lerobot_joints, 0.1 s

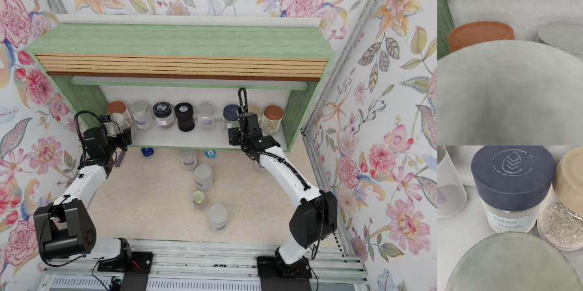R joints 24 94 89 -29 11 7, 458 -130 282, 81 17 -56, 20 -98 0, 68. L joints 13 83 58 10 8 2, 462 392 271, 96 9 -26, 9 -100 0, 79. Camera -116 -58 891, 63 2 -78, 3 -100 0
{"right_j1.pos": 24.4, "right_j2.pos": 94.5, "right_j3.pos": 88.7, "right_j4.pos": -28.6, "right_j5.pos": 10.9, "right_j6.pos": 7.0, "right_grip.pos": 72, "left_j1.pos": 13.4, "left_j2.pos": 83.1, "left_j3.pos": 58.0, "left_j4.pos": 10.4, "left_j5.pos": 8.1, "left_j6.pos": 1.6, "left_grip.pos": 83}

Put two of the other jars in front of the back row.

{"right_j1.pos": 23.5, "right_j2.pos": 98.6, "right_j3.pos": 92.0, "right_j4.pos": -29.1, "right_j5.pos": 12.2, "right_j6.pos": 8.5, "right_grip.pos": 29, "left_j1.pos": 12.3, "left_j2.pos": 87.6, "left_j3.pos": 59.7, "left_j4.pos": 13.2, "left_j5.pos": 7.9, "left_j6.pos": 1.1, "left_grip.pos": 40}
